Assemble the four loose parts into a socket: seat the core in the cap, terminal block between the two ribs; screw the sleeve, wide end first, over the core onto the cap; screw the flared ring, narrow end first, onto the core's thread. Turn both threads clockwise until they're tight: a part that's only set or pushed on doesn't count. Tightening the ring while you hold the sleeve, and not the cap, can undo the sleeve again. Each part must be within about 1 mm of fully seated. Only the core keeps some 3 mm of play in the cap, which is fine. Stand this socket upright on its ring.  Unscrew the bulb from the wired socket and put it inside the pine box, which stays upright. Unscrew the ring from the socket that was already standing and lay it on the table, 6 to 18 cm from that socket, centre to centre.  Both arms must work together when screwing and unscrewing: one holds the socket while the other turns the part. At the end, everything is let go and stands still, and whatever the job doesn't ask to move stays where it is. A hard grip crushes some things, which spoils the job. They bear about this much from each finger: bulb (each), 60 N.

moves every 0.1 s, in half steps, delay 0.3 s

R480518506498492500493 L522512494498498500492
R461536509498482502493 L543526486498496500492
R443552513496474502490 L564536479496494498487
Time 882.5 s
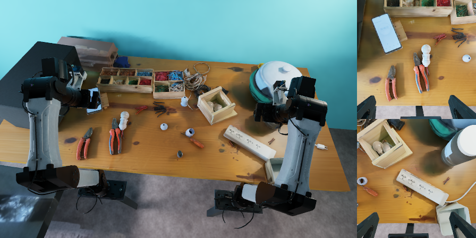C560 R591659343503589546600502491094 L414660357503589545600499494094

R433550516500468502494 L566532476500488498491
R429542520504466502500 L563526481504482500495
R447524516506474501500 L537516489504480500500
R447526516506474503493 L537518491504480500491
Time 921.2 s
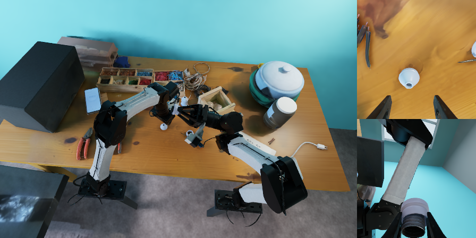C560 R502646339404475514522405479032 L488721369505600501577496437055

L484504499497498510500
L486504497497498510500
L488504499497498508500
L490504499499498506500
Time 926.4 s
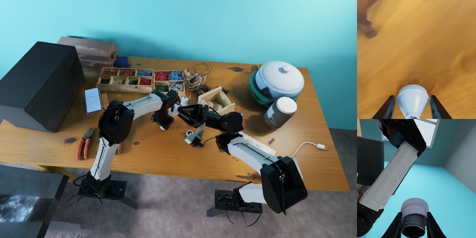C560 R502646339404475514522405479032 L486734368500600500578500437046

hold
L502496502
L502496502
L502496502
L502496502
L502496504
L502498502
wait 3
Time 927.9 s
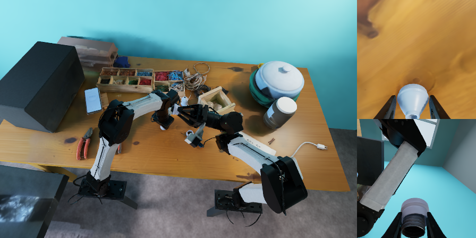C560 R502646339404475514522405479032 L486733368500600500578500437041

L500500500500500500494
L500500500500500500494
L500500500500500500494
L500500500500500500504
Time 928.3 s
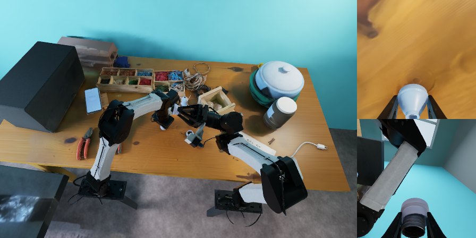C560 R502646339404475514522405479032 L486733368500600500578500437038

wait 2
L500482500
L500466500
L499434494499500492500
L497410486498502482500
L496384472497504466500
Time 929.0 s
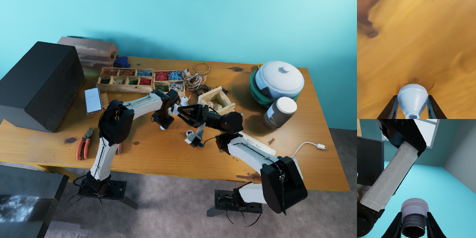C560 R502646339404475514522405479032 L486732368500600500578500437038

L497362464500506452500
L493362458497504444500
L494372452493506442500
L500384452491508443500
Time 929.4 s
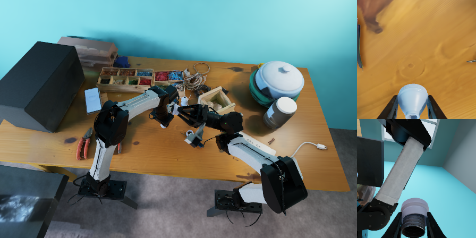C560 R502646339404475514522405479032 L487719366511599500576491436038

L504388448491510443500
L503386446491510441500
L503378446491510439500
L505376445493512438500
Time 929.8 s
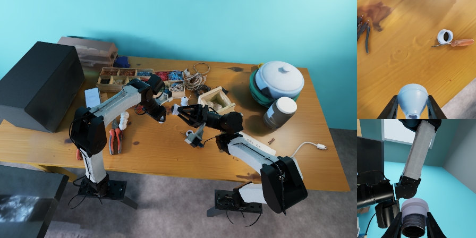C560 R502646339404475514522405479032 L485700361537593499571471436038

L505376443493512436500
L505374441493512436500
L503374442493512436500
L503370444493512436500
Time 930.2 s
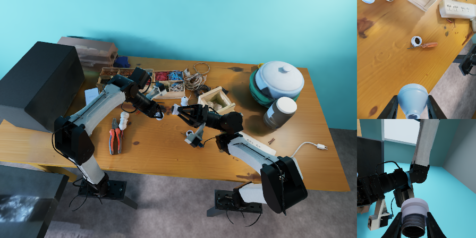C560 R502646339404475514522405479032 L484682356560580496559452435038

L503368442493512434500
L503366444494512434500
L501360444496512432500
L516378447495512440500
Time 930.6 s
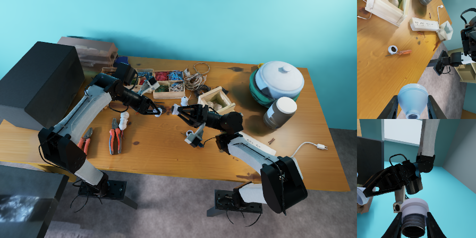C560 R502646339404475514522405479032 L484665350580560492542436436038

L530400453495510446500
L533434467497510462500
L531458481500508474500
L525468492502506482500
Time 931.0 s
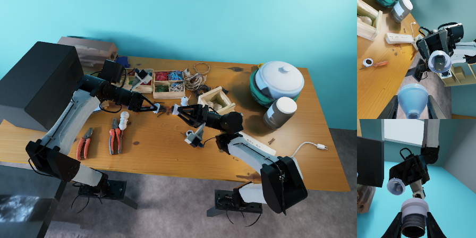C560 R502646339404475514522405479032 L485648343592537490523426437038

L516480495503504486500
L509482493505504488500
L503480492505504490500
L501478490507504489500
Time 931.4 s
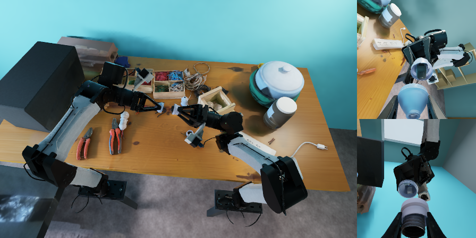C560 R502646339404475514522405479032 L489646342594531488517423438038

L501480488507504491500
L499480488507504491500
L499482488505504492500
L499490492503504494500
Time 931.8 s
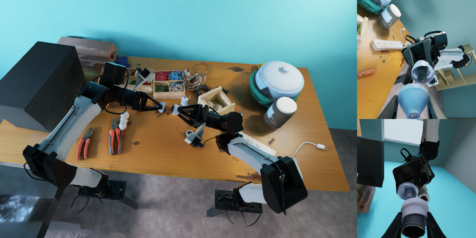C560 R502646339404475514522405479032 L490646342595530488517423438038

L500496496
hold
hold
L500504502
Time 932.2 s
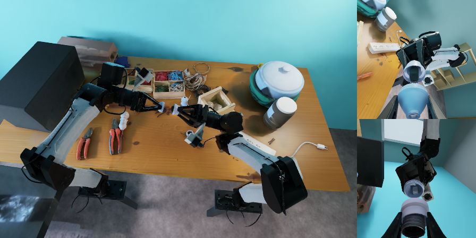C560 R502646339404475514522405479032 L490643341596526487512424436038

L500504502
L500504502
L500504502
L500504502
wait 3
L500502502544510496500
L500502502587522489500
L500502502621530484500
L500502502639536482500
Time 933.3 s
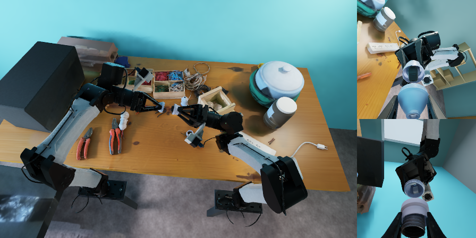C560 R502646339404475514522405479032 L490643340596526487511427433038

L500502502649538482500
L500500502655540481500
L500500502613528487500
L500500502570518492500
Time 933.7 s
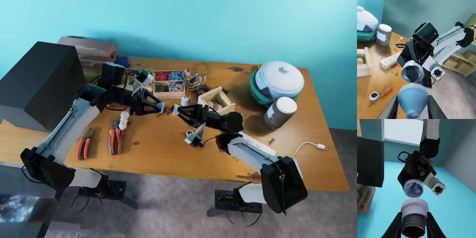C560 R502646339404475514522405479032 L490643340596526487493478403038

L500500504536508497500
L500500504518504498500
L500500502508502499500
hold
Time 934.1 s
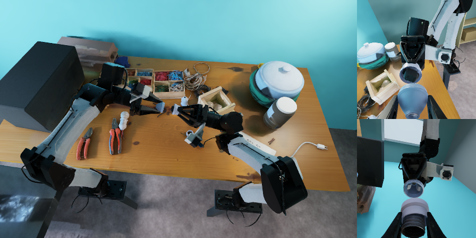C560 R502646339404475514522405479032 L490643340596526487481524405038

hold
hold
hold
L514500501496498502490
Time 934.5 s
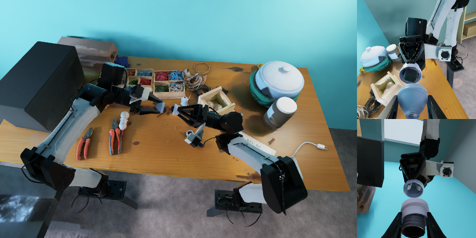C560 R502646339404475514522405479032 L490643340596526487480529406038

L524502500
L530502501
L527502506
L523506510
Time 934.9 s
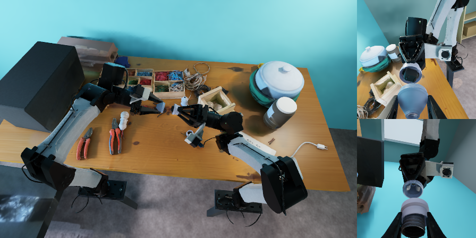C560 R502646339404475514522405479032 L491644340596526486479528406038

L521510510498494500490
L521512510498494500490
L521514508496494500490
L519510508
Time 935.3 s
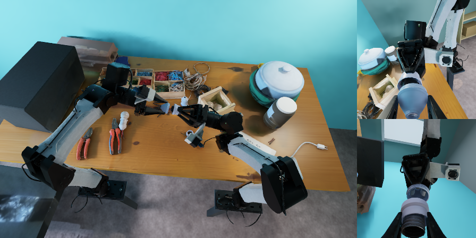C560 R502646339404475514522405479032 L495643339596526486479529407038

L513508509
L507508509
L505510508
L505510508
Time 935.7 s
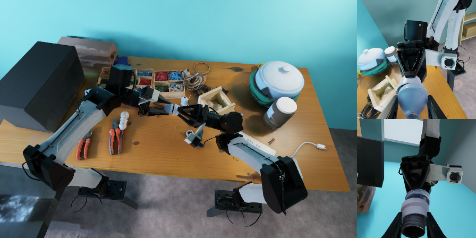C560 R502646339404475514522405479032 L497643339596525486479528406038

L504510506
L504510506
L502508504
L502504502
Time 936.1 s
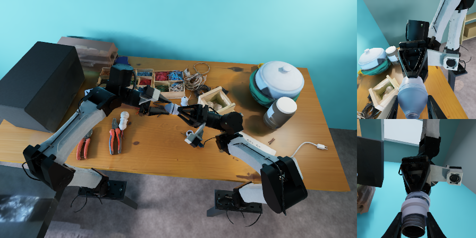C560 R502646339404475514522405479032 L498644340596525487480528406038

hold
L504502502
L510504501
L510504503
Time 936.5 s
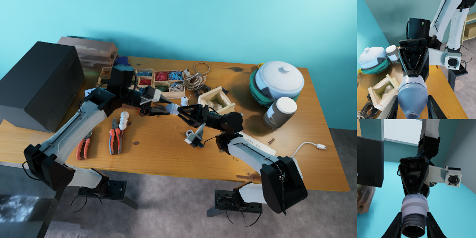C560 R502646339404475514522405479032 L498645340596526488481527406038

L506502503
L502502504
hold
hold
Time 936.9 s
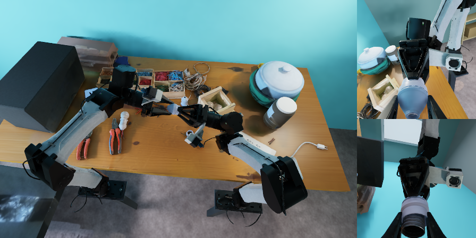C560 R502646339404475514522405479032 L499645340596526488481527406038

hold
hold
R498502500
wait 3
R492498501484496503500
R490498501468490505500
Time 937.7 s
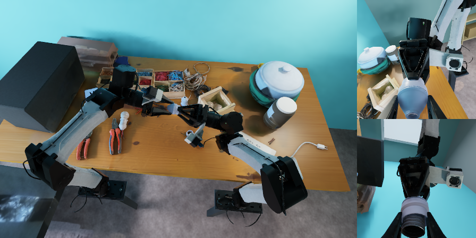C560 R502646340404475514522405479032 L500645340596526488481527406038

R488498499454486506500
R486498499447484508500
R486496499443482509500
R486496499441482509500
R484496497441480509500
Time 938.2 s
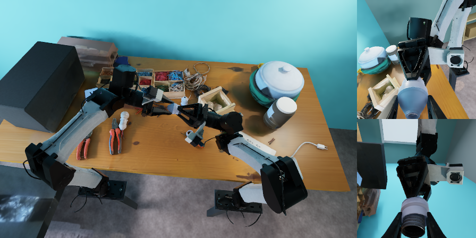C560 R502646340404475515524403495032 L500645341596526488481527406038

R484496497439480509500
R484496497439480509500
R484496497439480509500
R482496496439478509500 L502500496
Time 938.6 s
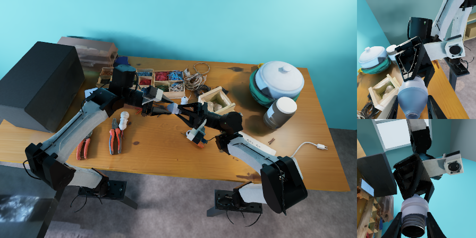C560 R502646340404475516528407523032 L499645341596526489481527406038

R482496496439478509500 L502500496
R482496496439478509500 L502500496
R484496495439478509500 L501498494
R484496495439478509500 L501498494
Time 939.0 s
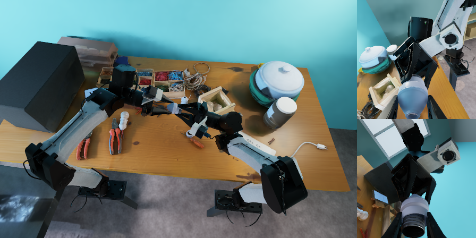C560 R502646340405475516530419550032 L499645341596526489482527405038

R483496493439478509500 L501498494
R483496493437476509500 L501498494
R485496493437476509500 L501498494
R485496493435476509500 L502498496
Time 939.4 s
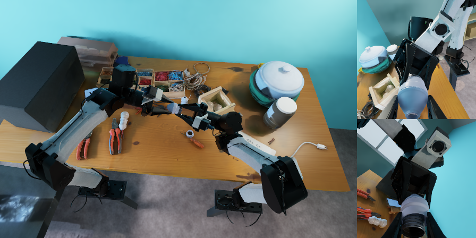C560 R502646340405475516529437572032 L499645341596526489482526405038

R486496495435478509500 L504496496506504499490
R500500500500500500500 L504496496508504499490
R500500500500500500500 L504496498508504499490
L504494498508502499490
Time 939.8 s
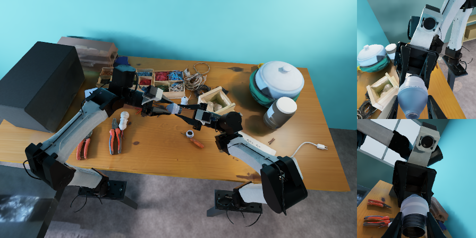C560 R502646340404475516525460588032 L499646341596526488482524405038

L504494498
L504494498
R498498498486496503500 L504494498
R498498498470492504500 L504494498
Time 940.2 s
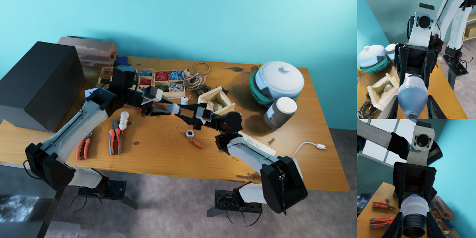C560 R502646340404475516525460588032 L499646341596526488481525405038

R498498500456488508500 L504494498
R496498500447486508500 L504494498
R496498500443484509500 L504494498
R496498500439484511500 L504494498
R496496500439484511500 L504492498506502498490
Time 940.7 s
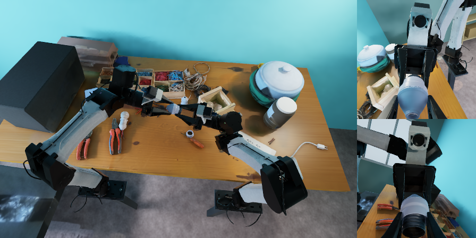C560 R502647340404475515522473594032 L499646341596527488481525405038

R496496502437484511500 L504492500508502497490
R496496502435484511500 L504492500508502497490
R494496502431482512500 L504492500512504497490
R492496503429482512500 L504492500514504497490
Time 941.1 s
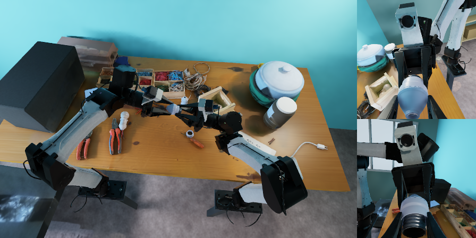C560 R502647340404475515516496599032 L499646340596527488482521404038

R492496503429482512500 L504492502514502497490
R490496501433482510500 L502490500510502497490
R490498501433482510500 L502490500510502497490
R490498501431482510500 L502490502510502497490
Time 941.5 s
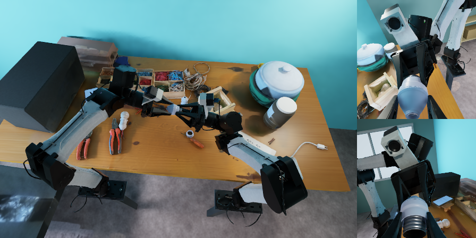C560 R502646340404475516510523597032 L499646340595527487481522404038

R488496501429480512500 L504490502510502497490
R486496503427480512500 L504488504512500497490
R486496503425480512500 L504488504512500497490
R486496501427480512500 L504488504512500497490
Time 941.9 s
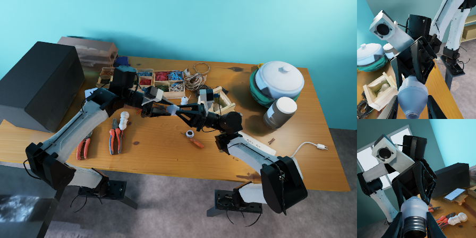C560 R502646340404475515502545589032 L499647340595527487481521404038

R486496501429480510500 L504488506512500497490
R486494501447486508500 L502488506512500497490
R486494499462490505500 L504488506512500497490
R486494499474492504500 L504488506512500497490
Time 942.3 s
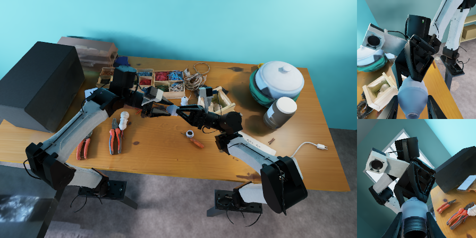C560 R502646340405475516494570571032 L499646340595527486480522404038

R486494499478494504500 L504488506512500497490
R500500500500500500500 L504488506512500497490
L504488506512500497490
L504488506512500497490
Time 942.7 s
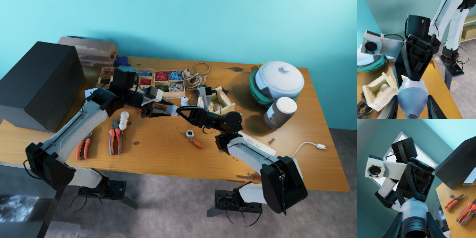C560 R502647340405475516492575566032 L499647340595527486480521404038

L504488506512500497490
L504488506510500497490
L504488506510500497490
L504488506510500497490
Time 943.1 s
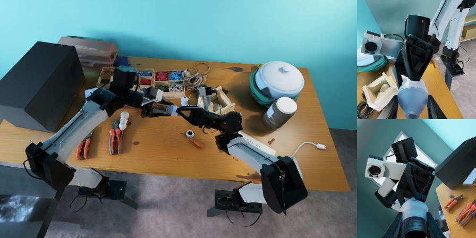C560 R502647340405475516492574567032 L499647340595527486480522405038

L504488506510498497490
L504488506510498497490
L504488506510500497490
L502488506508500497490
L502488506508500497490
R498500498496498500522 L502488506508500497505
R498500498496498500522 L502488506508500497500
R498498496498498500514 L502490506
R498494494 L499494506
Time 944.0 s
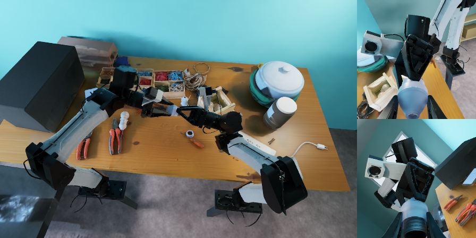C560 R502647341405475517492575566039 L499646340595527486479525405038

R502494496 L494488502
R502494498 L494484497
R516498497 L480482498
R530502494 L466482499
